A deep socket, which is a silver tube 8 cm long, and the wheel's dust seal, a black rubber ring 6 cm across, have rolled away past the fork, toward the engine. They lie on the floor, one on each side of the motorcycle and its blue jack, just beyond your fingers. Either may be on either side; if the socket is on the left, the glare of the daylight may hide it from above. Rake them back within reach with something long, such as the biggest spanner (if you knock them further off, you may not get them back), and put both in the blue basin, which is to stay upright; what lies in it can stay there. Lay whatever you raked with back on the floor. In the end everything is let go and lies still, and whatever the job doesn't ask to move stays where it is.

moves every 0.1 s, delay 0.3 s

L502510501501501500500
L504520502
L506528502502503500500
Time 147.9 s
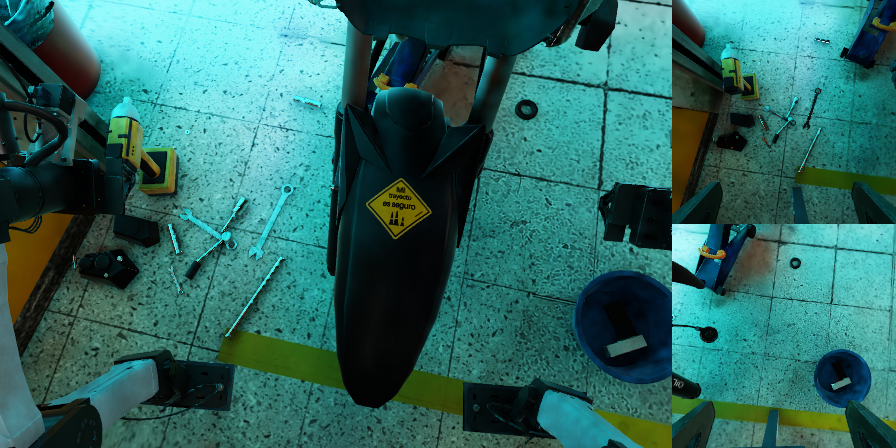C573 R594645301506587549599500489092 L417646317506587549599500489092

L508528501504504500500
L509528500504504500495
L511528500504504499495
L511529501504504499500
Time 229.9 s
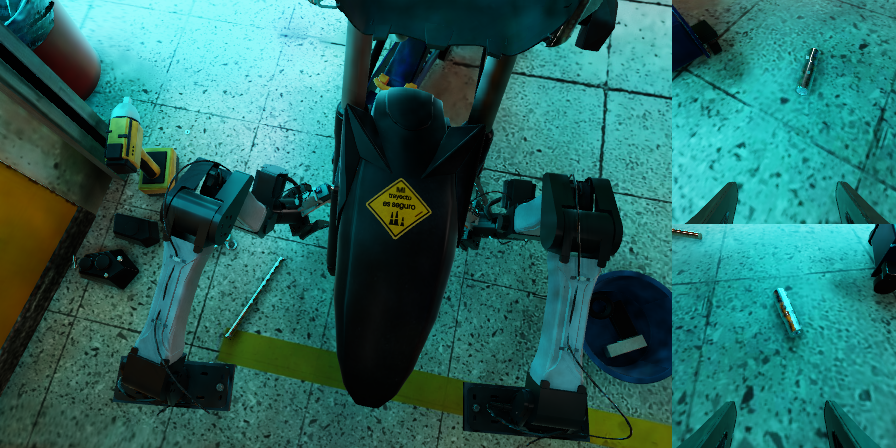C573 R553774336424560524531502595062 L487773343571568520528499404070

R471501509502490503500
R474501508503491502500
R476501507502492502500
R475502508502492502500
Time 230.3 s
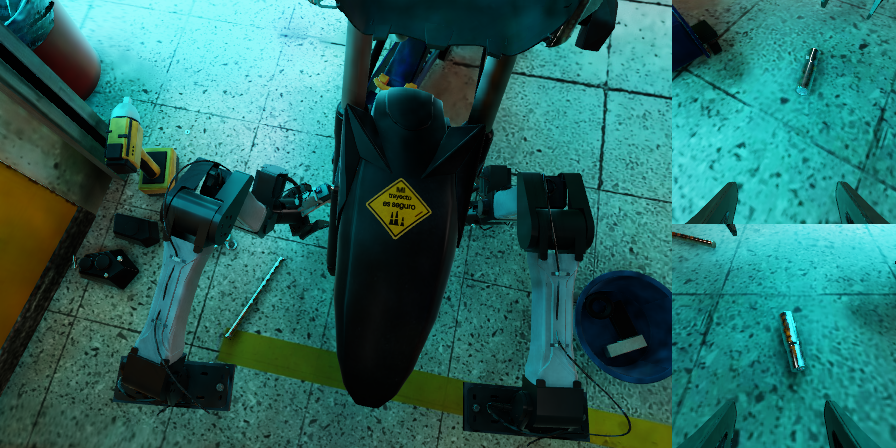C573 R542776341420558514519503598062 L487773343571568520528499404070

R477501505501493502500
R480501504501493502500
R482501503501494502500
R483501504502494502500
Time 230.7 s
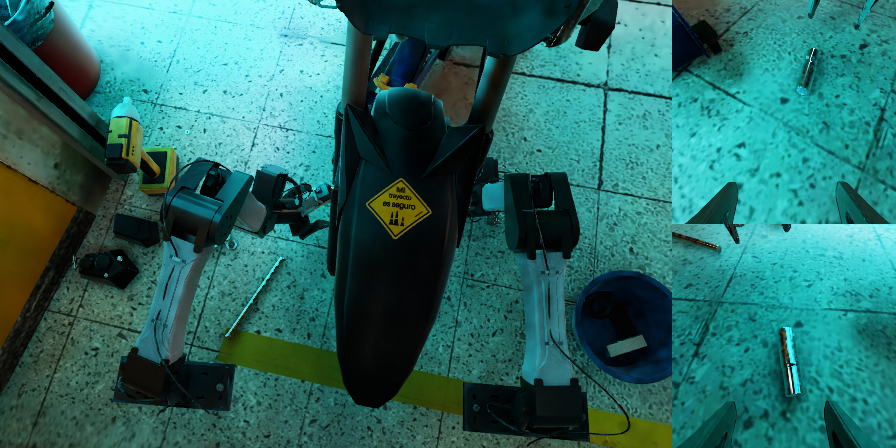C573 R537776343418556509512502599062 L487773343571568520528499404070

R483501503502495502500
R483501502501495501500
R483501502501495501500
R484500502501495501500
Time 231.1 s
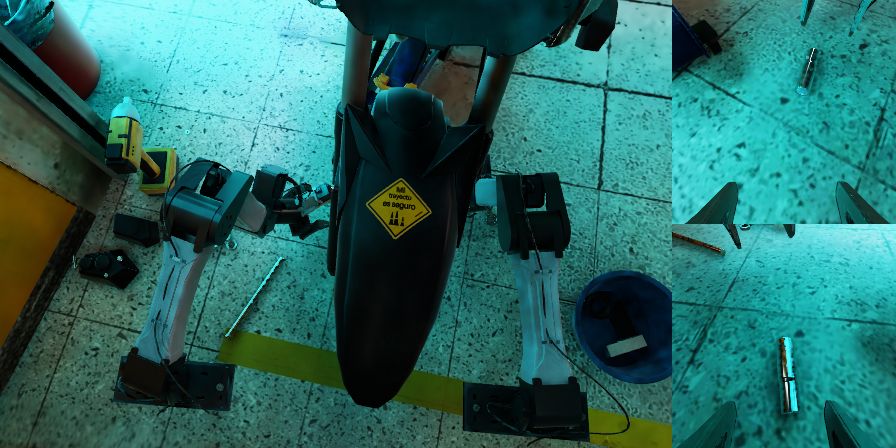C573 R534777345417555505508502600062 L487773343571568520528499404070

R487500501501496501500
R489500499501497501500
R491500499
R491501498
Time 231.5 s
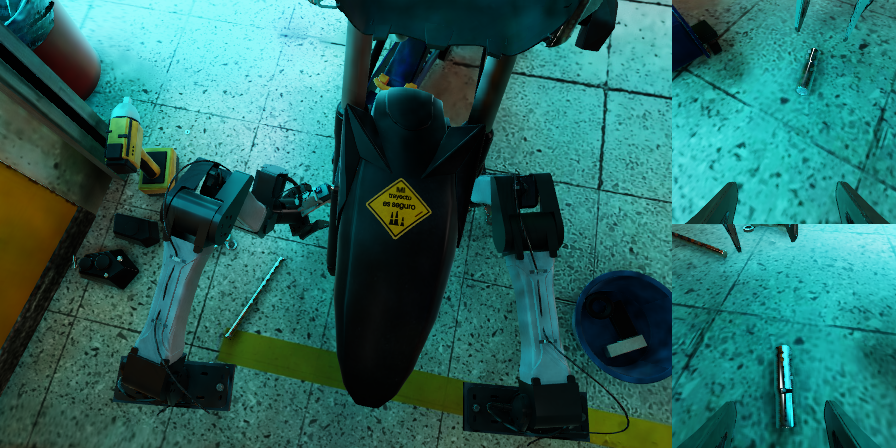C573 R531777346416555503505502600062 L487773343571568520528499404070

R491501499
R491501499
R491501499
R491500499
R491500499
R493500499
R494500500
R495500500
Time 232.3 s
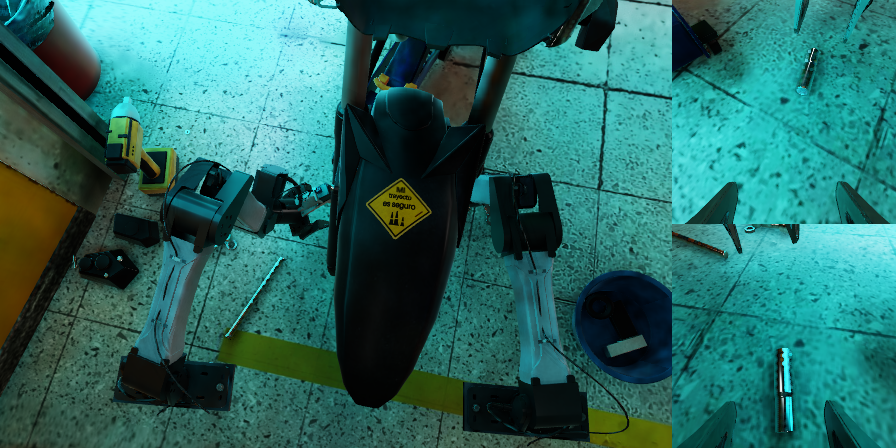C573 R530777346416554502504502600062 L487773343571568520528499404070

R495500500
R495500499
R495500500
R495500500
R495500499
R495500499
R495500499
R495500499
R494508500500499499500
R494515501500498497500
R494515500500498497500
R496516499500499496500
R497514501500499496500
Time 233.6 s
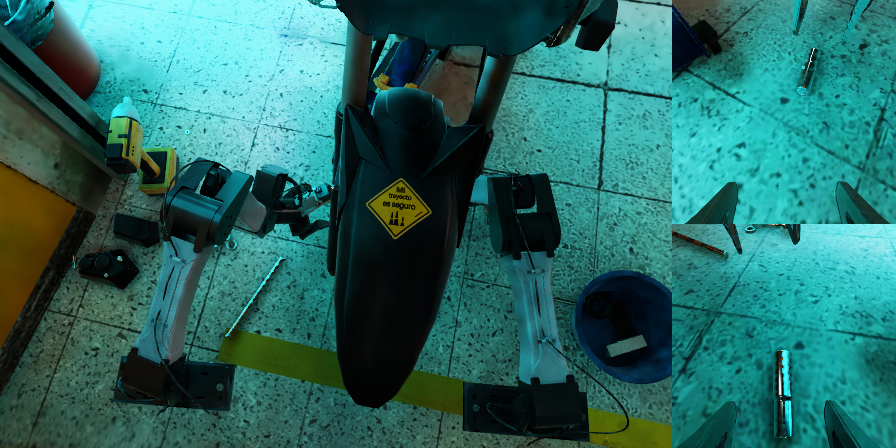C573 R530778346416554502503501600062 L487773343571568520528499404070

R498514502500499496500
R498513502500499496500
R498510501501499496500
R498510501501499496500
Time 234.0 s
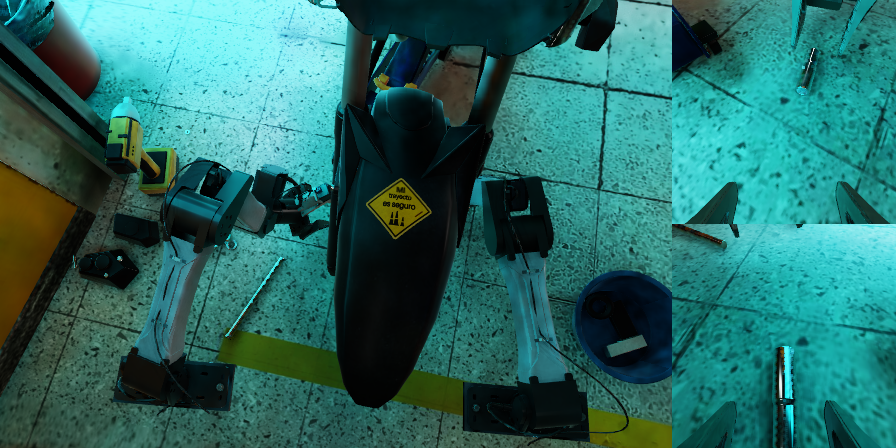C573 R528782346417555501502502600062 L487773343571568520528499404070

R498510501501499496500
R498511501500499496500
R498510500500499496500
R498507500500499497500
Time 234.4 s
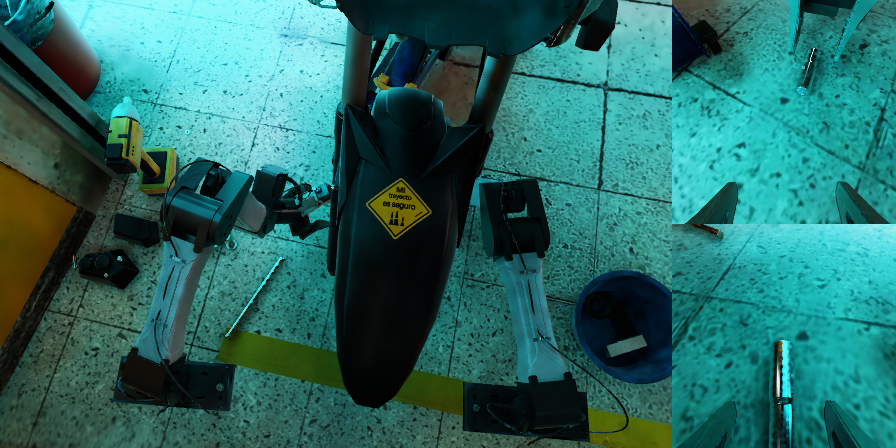C573 R528785347418557500501501600062 L487773343571568520528499404070

R498504500
R498503500
R499503500
R499503500
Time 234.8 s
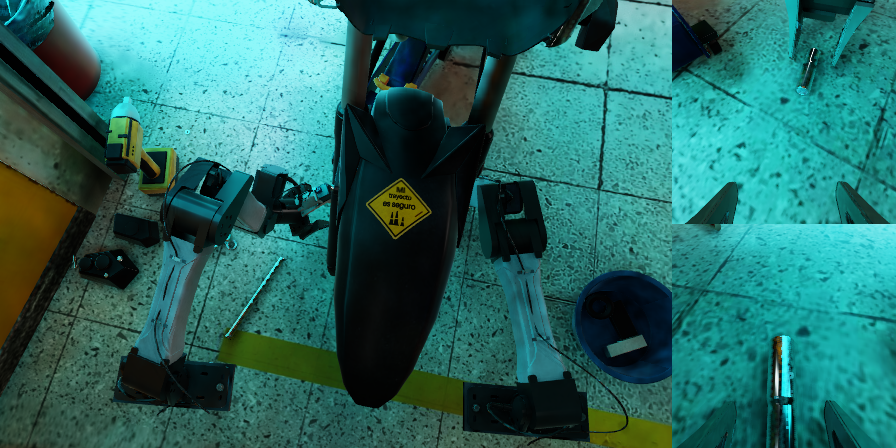C573 R528787347419558500501502600062 L487773343571568520528499404070

R498503500
R498503500
R499503500
R499503500
R498503500
R499503500
R499503500
R499503500
R499504500500500498460
R498505500500500498460
R498504500500500498460
R498504500500500498477
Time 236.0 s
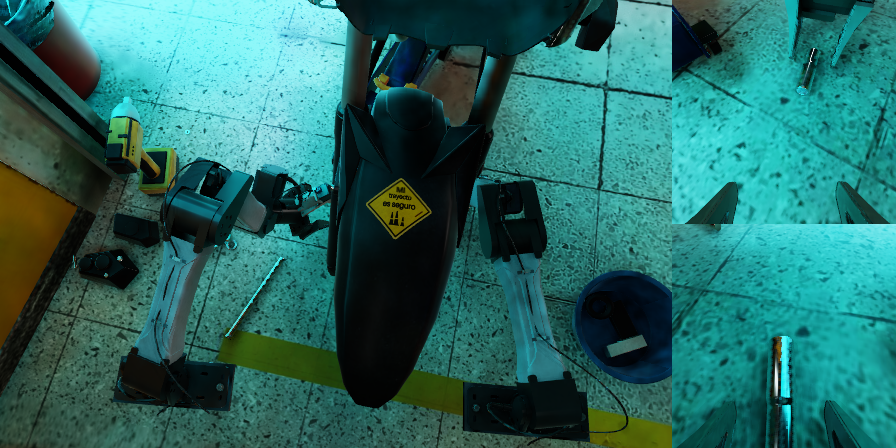C573 R528787347419558500501502600052 L487773343571568520528499404070

R499503500500500499480
R499503500500500499480
R499503501500500499480
R499504500
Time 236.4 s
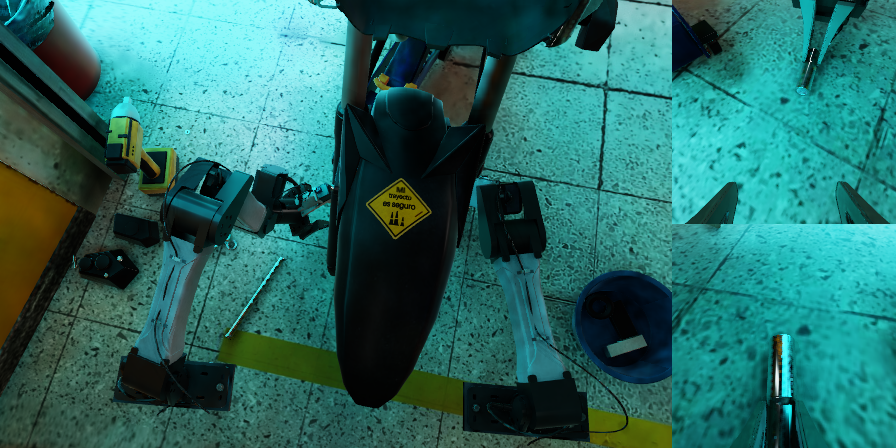C573 R528787347419559499501502600021 L487773343571568520528499404070

R498495506502500499490
R498486512504500499490
R506477513503500499490
R514469513
R521461514503500498490
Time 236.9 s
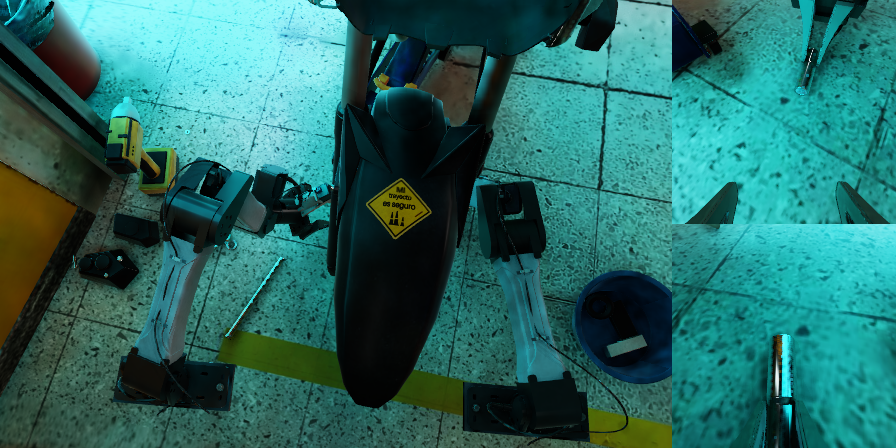C573 R528787347419558500501501600021 L487773343571568520528499404070

R527454519505501499490
R533453519506506499490
R535457515507509499490
R535465505505513499490
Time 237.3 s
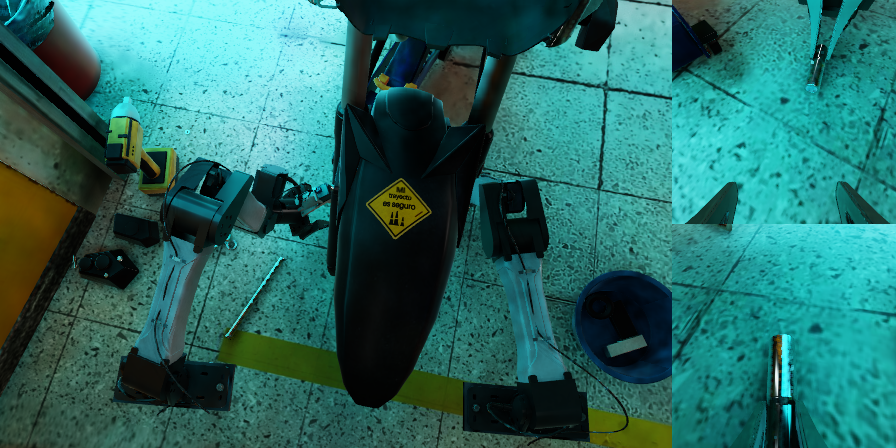C573 R529786344420559495499507600021 L487773343571568520528499404070

R535472499503516498490
R535475495500519498490
R536475495499521498490
R537474496498522499490
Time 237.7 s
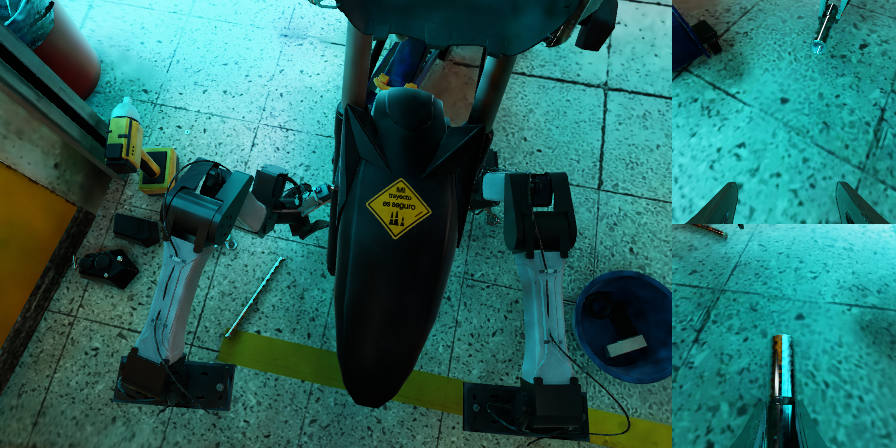C573 R540777344420560505508502600021 L487773343571568520528499404070

R537474496498523499490
R537475495498523499490
R537477494497523499490
R537478493497523499490
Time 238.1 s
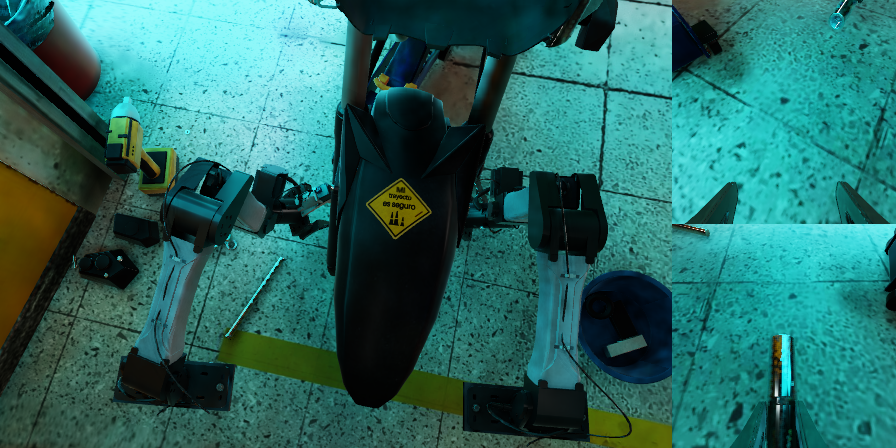C573 R551774339424562520526501596021 L487773343571568520528499404070

R538479494498523498490
R538479493499523498490
R539479493499523498490
R539480492498523499490
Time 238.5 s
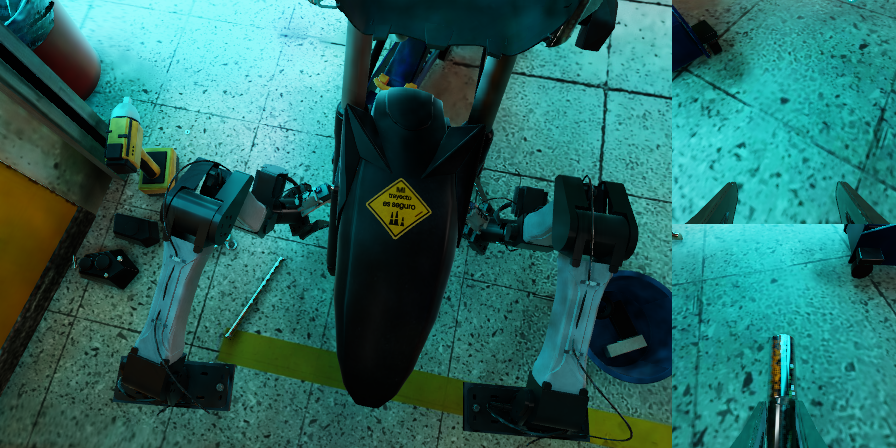C573 R561771333431563535546502589021 L487773343571568520528499404070

R539481492499523499490
R539480492499523498490
R539480490499522498490
R539480490499522498490
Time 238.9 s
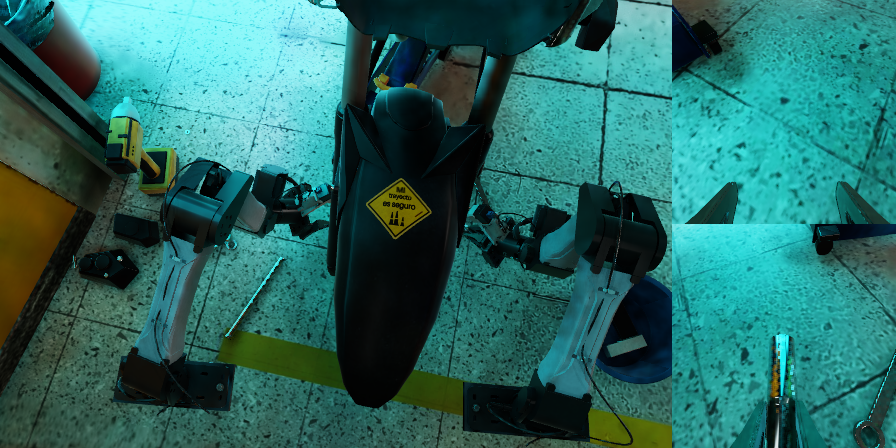C573 R571768327441565547564502577021 L487773343571568520528499404070

R540480491500523498490
R540480490500523498490
R540480489500523498490
R540479489500523498490
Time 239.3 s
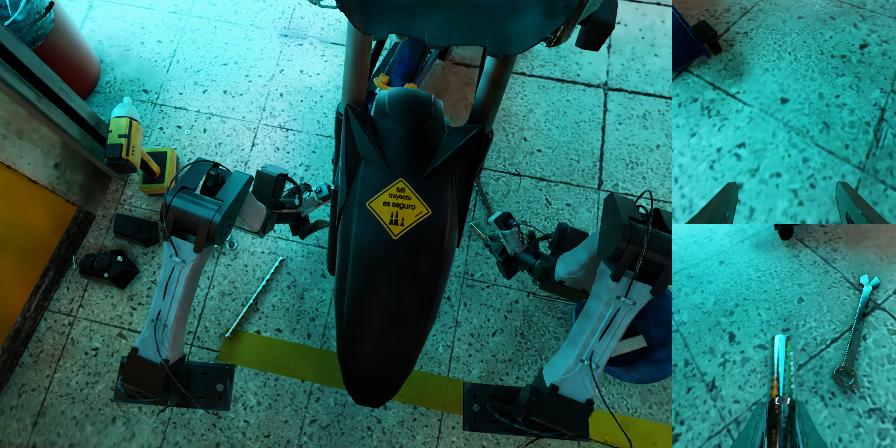C573 R581765321453568557579503561021 L487773343571568520528499404070

R540479488500522498490
R540479488500522498490
R541479488500522498490
R540479488500523498490
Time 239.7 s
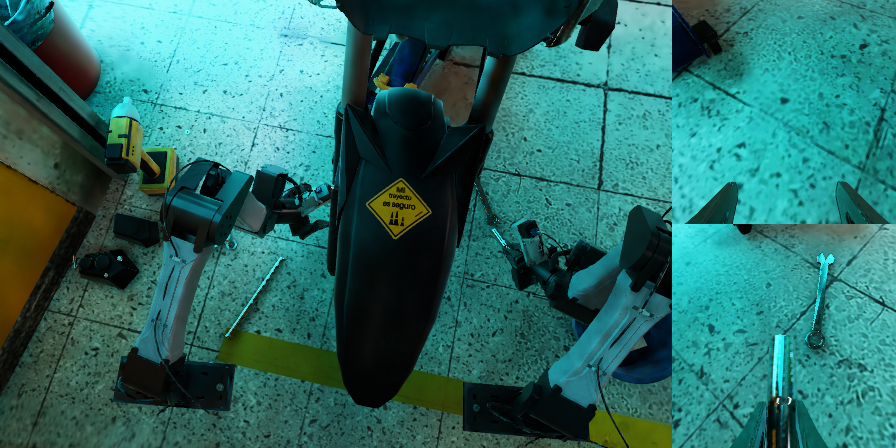C573 R590763316465569563589503545021 L487773343571568520528499404070

R541479487501523497490
R541480486501523497490
R541481485500523498490
R541481485500522498490
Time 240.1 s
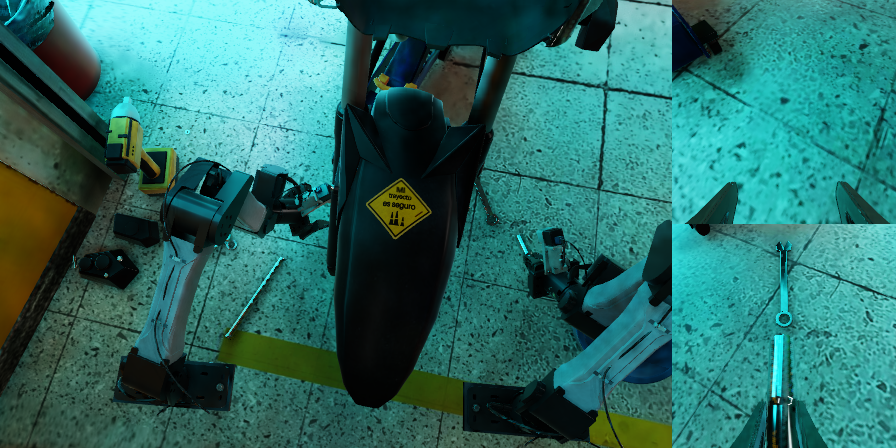C573 R602759310481571568597503524021 L487773343571568520528499404070

R541480485500522497490
R541482483500523498490
R540484481499523498490
R540486480499524499490
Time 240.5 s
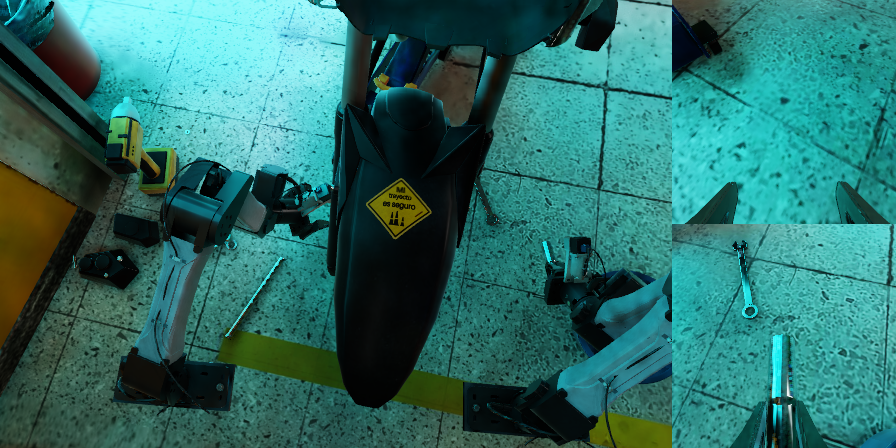C573 R612755304496572569600503503021 L487773343571568520528499404070

R540487480499524499490
R540488479499524499490
R540489478498524499490
R541491478498524499490
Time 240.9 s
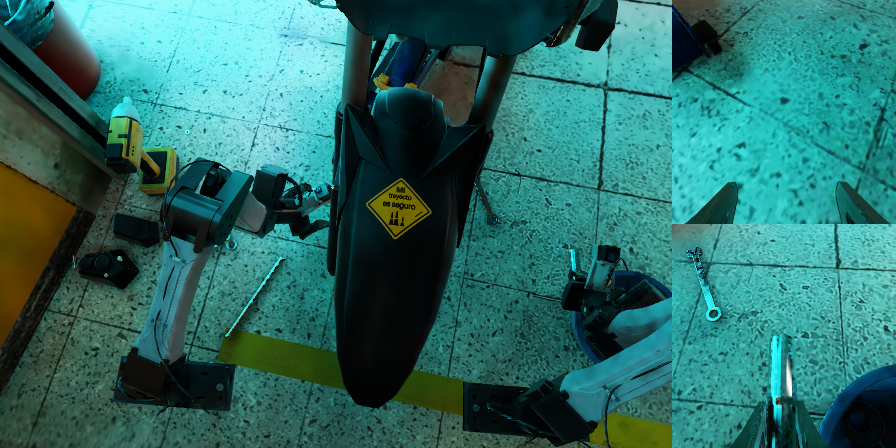C573 R623753298511573567598502482021 L487773343571568520528499404070

R543491479499524498490
R545492480499525497490
R546493480499525497490
R544495479499525498490
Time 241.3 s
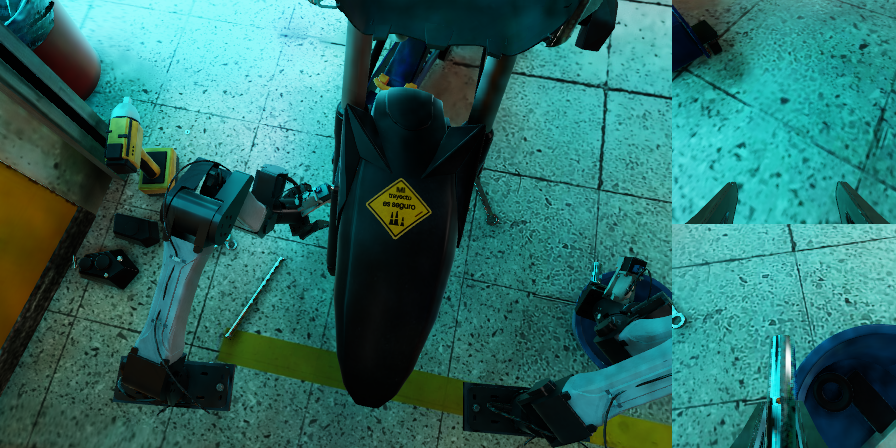C573 R632753291523576561592503462021 L487773343571568520528499404070

R544498477499525499490
R542502476499525499490
R539505475498525500490
R527504480498519500490
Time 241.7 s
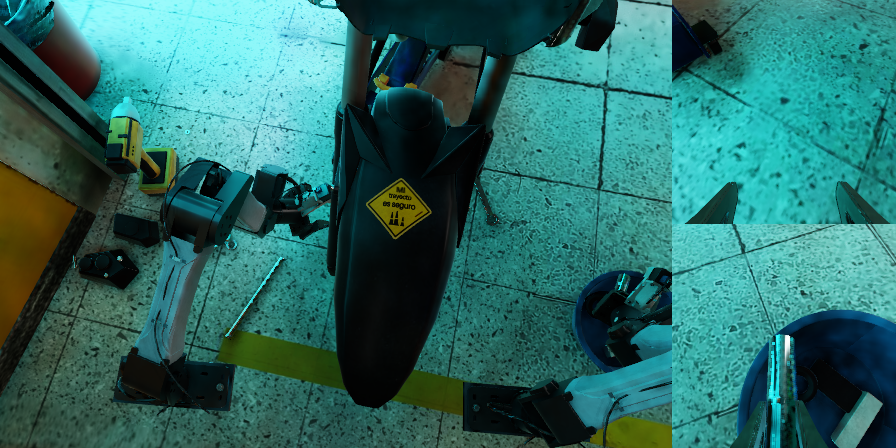C573 R642753286534577554584501445021 L487773343571568520528499404070

R522506481499517500490
R519509482499515499490
R518511482499515499490
R517506485500512498490
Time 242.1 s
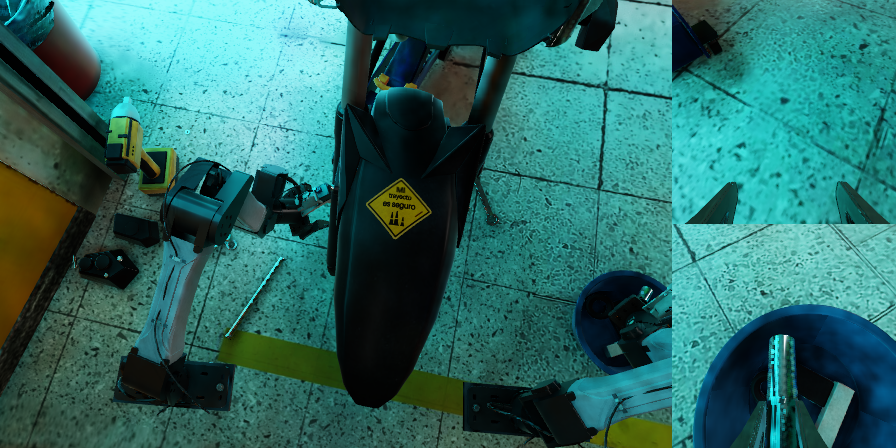C573 R652755281544578545571501430021 L487773343571568520528499404070

R516503488500511497490
R515502489500510497490
R513503489500509497490
R513503489500508497490
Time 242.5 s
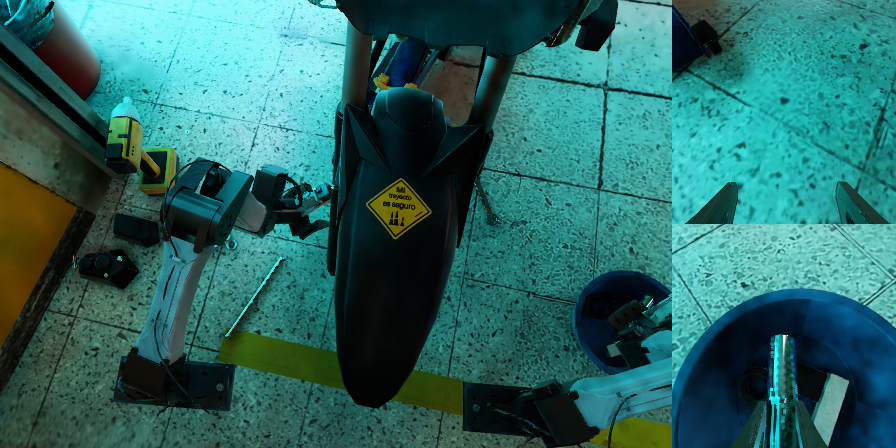C573 R654760277546580540564501423021 L487773343571568520528499404070

R513503489500508497490
R513502489500508497490
R512500490500508497490
R511498491500507497490
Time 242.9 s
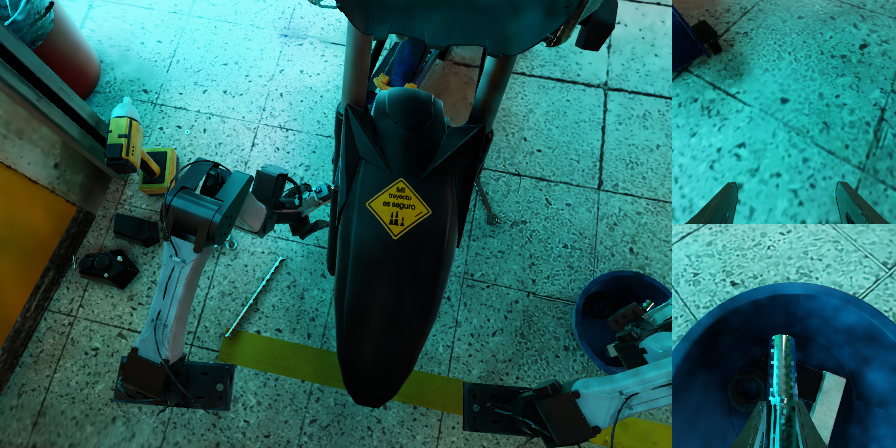C573 R655763275548579538561501420021 L487773343571568520528499404070

R511496493500506497490
R511494494501506497490
R511494494501506497490
R510494493500505497490
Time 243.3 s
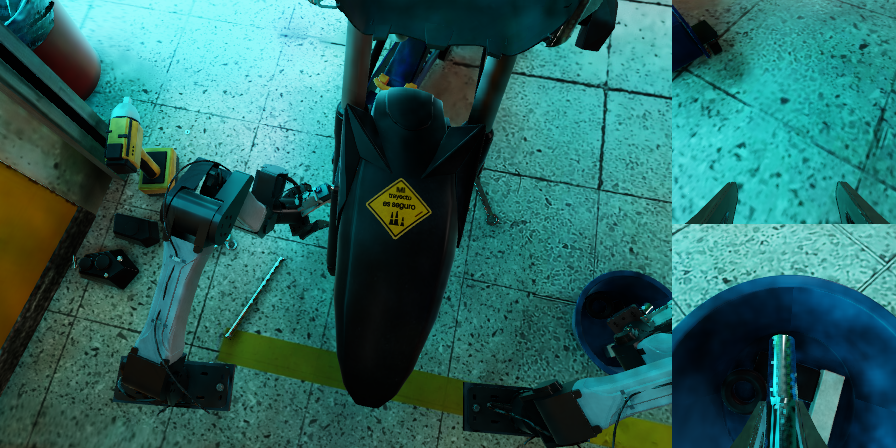C573 R655765274548580536559501419021 L487773343571568520528499404070

R510494493500505497490
R510494493500505497490
R510494494500505497490
R510494494500505497490
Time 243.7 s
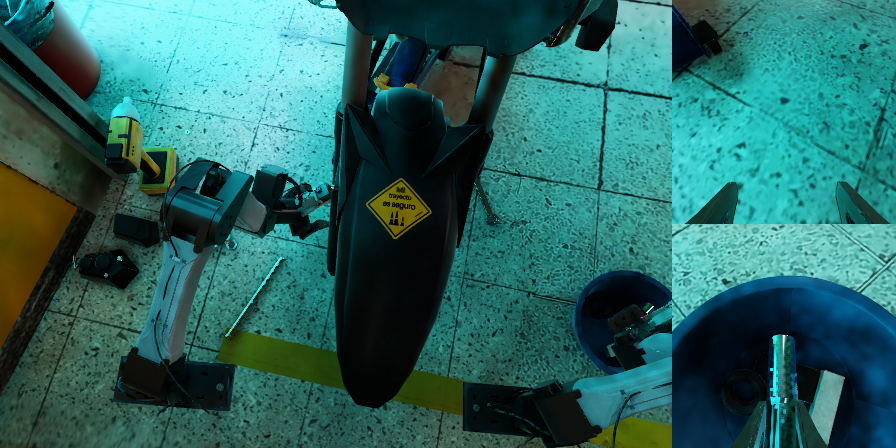C573 R656765274549580536558501419021 L487773343571568520528499404070

R510494494500505497490
R510494494500505497490
R510494494500505497490
R509495495500504497490
R507495497500503497490
R505496499
R503497499
R502497500
R502497500
